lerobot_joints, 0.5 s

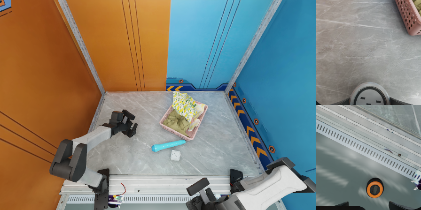R joints 41 88 77 -74 12 87, -121 -130 147, 16 16 -97, 45 -89 -7, 74. L joints 64 88 48 -10 17 18, 339 260 60, 52 -44 -73, -62 -78 3, 68. Camera -107 62 879, 64 1 -77, 0 -100 -1
{"right_j1.pos": 40.5, "right_j2.pos": 88.1, "right_j3.pos": 76.7, "right_j4.pos": -74.1, "right_j5.pos": 12.5, "right_j6.pos": 87.4, "right_grip.pos": 100, "left_j1.pos": 64.4, "left_j2.pos": 88.1, "left_j3.pos": 48.0, "left_j4.pos": -10.2, "left_j5.pos": 17.3, "left_j6.pos": 17.7, "left_grip.pos": 93}

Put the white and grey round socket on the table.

{"right_j1.pos": 44.3, "right_j2.pos": 90.3, "right_j3.pos": 71.1, "right_j4.pos": -72.5, "right_j5.pos": 6.0, "right_j6.pos": 98.8, "right_grip.pos": 100, "left_j1.pos": 68.4, "left_j2.pos": 100.1, "left_j3.pos": 59.8, "left_j4.pos": -7.4, "left_j5.pos": 11.9, "left_j6.pos": 11.6, "left_grip.pos": 37}
